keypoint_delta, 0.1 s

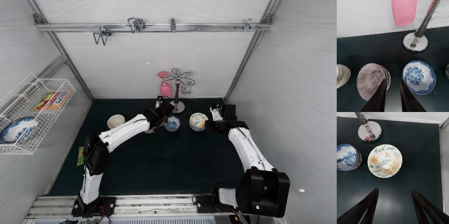R 256 636 435, -9 80 59, 99 1 14, 71. L -57 625 503, -6 68 73, 99 10 -1, 28. Camera 798, 0 76 64, 100 0 0

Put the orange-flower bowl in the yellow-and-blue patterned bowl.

R500500500496500499504500501 L499502501467496506477492496
